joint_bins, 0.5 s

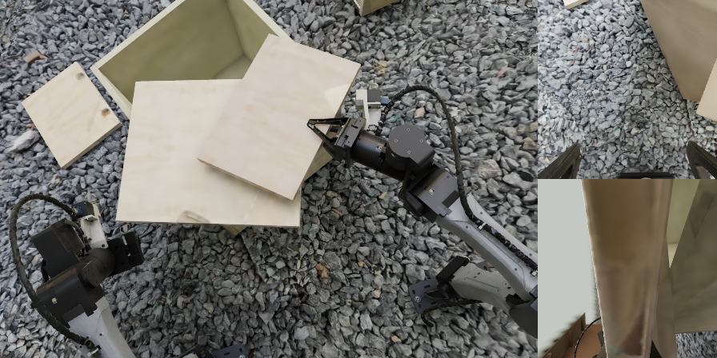R joints 24 68 64 1 -20 91, 342 -96 408, 72 69 -3, -4 0 -100, 17. L joints 13 78 99 -85 5 12, 273 357 318, 45 1 -89, 0 -100 -1, 93. Camera -7 -4 1191, 34 2 -94, -30 -95 -13

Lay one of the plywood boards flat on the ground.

128 129 129 127 128 127 0 128 128 128 128 128 128 255
